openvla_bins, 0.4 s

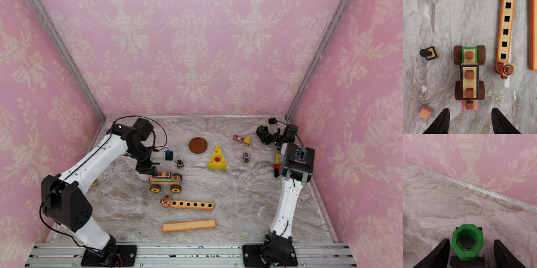R 350 -21 1116, -51 -42 75, 84 -42 34, 56. L -189 145 804, 32 61 73, -1 77 -64, 51. Camera 872, -1 -64 -77

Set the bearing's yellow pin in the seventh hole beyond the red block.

128 128 128 128 129 128 55 128 128 128 128 128 128 141
